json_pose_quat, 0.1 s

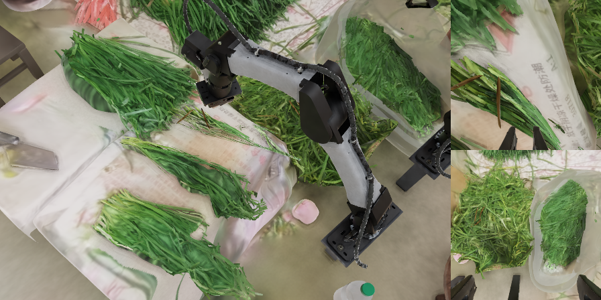R 277 -224 308, 46 -2 -89, 0 -100 2, 93. L 476 248 82, 16 -2 -99, -30 -95 -3, 18. Camera 18 606 941, 35 -29 -89, -65 -76 0
{"right": {"position": [0.277, -0.224, 0.308], "rotation": [0.010, 0.972, 0.000, 0.235], "gripper": 0.093}, "left": {"position": [0.476, 0.248, 0.082], "rotation": [0.003, -0.985, 0.151, -0.081], "gripper": 0.018}}

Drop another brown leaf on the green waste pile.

{"left": {"position": [0.481, 0.268, 0.061], "rotation": [-0.012, -0.982, 0.174, -0.071], "gripper": 0.019}}
